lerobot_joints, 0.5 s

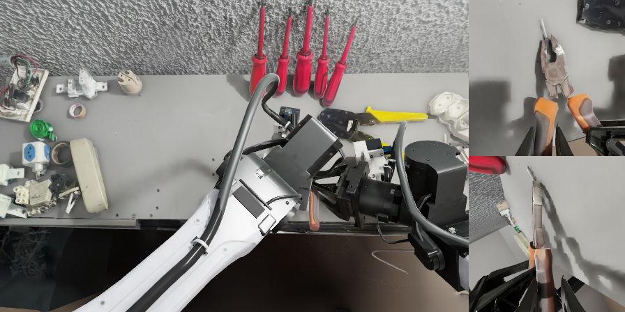R joints 18 111 50 13 -45 73, 361 -63 58, 23 83 -50, -46 -36 -81, 23. L joints -42 125 97 -46 -1 -34, 366 -10 57, 23 -18 -96, -15 -98 14, 19. Camera 271 37 629, 22 6 -97, 7 -100 -5
{"right_j1.pos": 18.4, "right_j2.pos": 110.6, "right_j3.pos": 50.3, "right_j4.pos": 13.4, "right_j5.pos": -45.0, "right_j6.pos": 73.4, "right_grip.pos": 25, "left_j1.pos": -41.7, "left_j2.pos": 124.8, "left_j3.pos": 97.3, "left_j4.pos": -46.1, "left_j5.pos": -0.7, "left_j6.pos": -33.8, "left_grip.pos": 21}

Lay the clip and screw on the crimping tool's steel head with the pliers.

{"right_j1.pos": 18.4, "right_j2.pos": 111.2, "right_j3.pos": 51.2, "right_j4.pos": 13.5, "right_j5.pos": -45.1, "right_j6.pos": 73.0, "right_grip.pos": 0, "left_j1.pos": -41.9, "left_j2.pos": 124.9, "left_j3.pos": 97.6, "left_j4.pos": -45.9, "left_j5.pos": -1.0, "left_j6.pos": -34.1, "left_grip.pos": 0}
